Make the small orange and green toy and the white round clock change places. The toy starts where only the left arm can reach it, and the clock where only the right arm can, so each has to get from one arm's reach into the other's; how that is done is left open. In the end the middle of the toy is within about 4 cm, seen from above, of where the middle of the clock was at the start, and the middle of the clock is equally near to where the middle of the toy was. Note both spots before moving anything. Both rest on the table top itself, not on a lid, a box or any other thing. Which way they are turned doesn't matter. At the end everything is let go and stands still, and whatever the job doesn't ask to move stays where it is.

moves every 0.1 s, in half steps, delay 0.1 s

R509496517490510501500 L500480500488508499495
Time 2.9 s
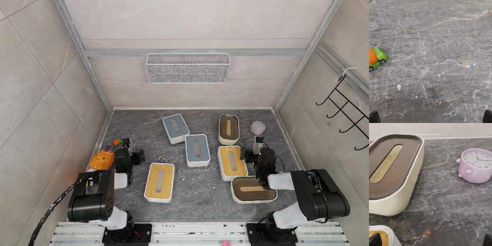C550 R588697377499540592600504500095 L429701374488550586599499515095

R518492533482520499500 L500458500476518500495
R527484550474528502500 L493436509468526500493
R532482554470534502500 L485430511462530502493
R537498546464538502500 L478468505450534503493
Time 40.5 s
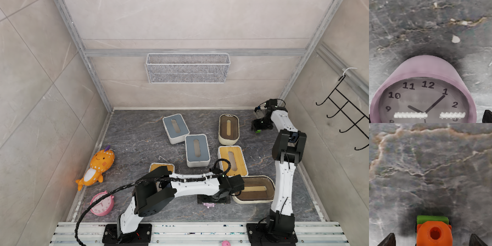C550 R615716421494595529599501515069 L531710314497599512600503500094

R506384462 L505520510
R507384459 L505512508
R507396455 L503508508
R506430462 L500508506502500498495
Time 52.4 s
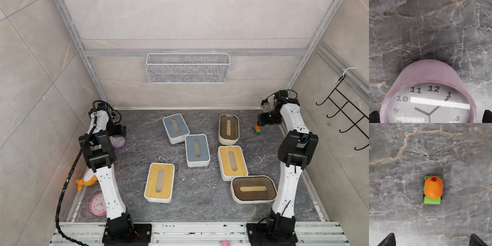C550 R616695414494595531599501515069 L401705397498599510598500518094

L506398472
L506428474
L507446478
L503452486
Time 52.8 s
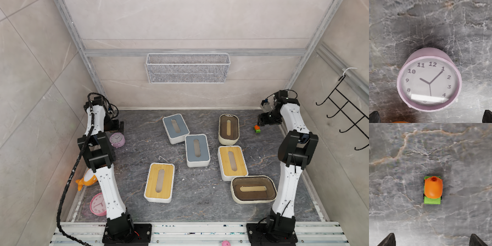C550 R616695414494595531599501515069 L401696395498600509598500518094

L501450492506500504500
L500450496506500504500
L500454498508500503500
L500464500506500504500
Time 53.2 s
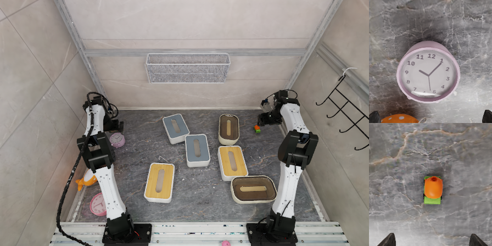C550 R616695414494595531599501515069 L401693394498600509598500518094

L500482498
hold
L498510500
L498510502
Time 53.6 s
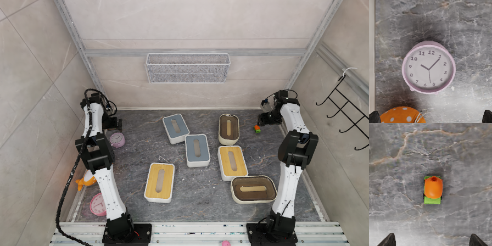C550 R616695414494595531599501515069 L401689394497599512598500518094

L498510502
L498510502
L498512502
L500512502
L500512502
L500512502
L500512502
L500510502
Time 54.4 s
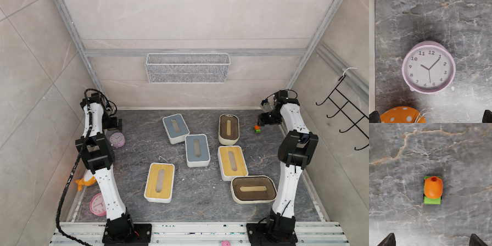C550 R616695414494595531599501515069 L401689394497599512598500518094

L500506502
hold
hold
hold
